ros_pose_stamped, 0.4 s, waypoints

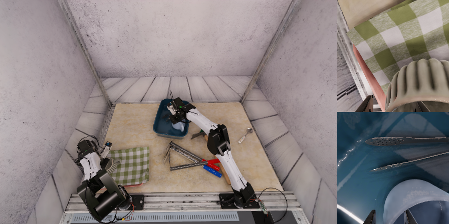R 504 28 74, 38 29 -88, 54 -84 -4, 30. L 195 468 63, 26 17 -95, -31 -92 -26, 47. Camera -138 70 896, 66 0 -75, -1 -100 -1
right_pose: {position: {x: 0.5042, y: 0.0281, z: 0.0739}, orientation: {x: -0.930, y: -0.270, z: -0.232, w: 0.086}}
right_gripper: {position: 0.0301}
left_pose: {position: {x: 0.1947, y: 0.4677, z: 0.0628}, orientation: {x: -0.972, y: 0.174, z: -0.115, w: 0.111}}
left_gripper: {position: 0.0470}

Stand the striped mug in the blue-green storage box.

right_pose: {position: {x: 0.4763, y: 0.0118, z: 0.1296}, orientation: {x: -0.956, y: -0.189, z: -0.190, w: 0.120}}
right_gripper: {position: 0.0315}
left_pose: {position: {x: 0.2012, y: 0.4706, z: 0.0524}, orientation: {x: -0.968, y: 0.188, z: -0.118, w: 0.117}}
left_gripper: {position: 0.0461}
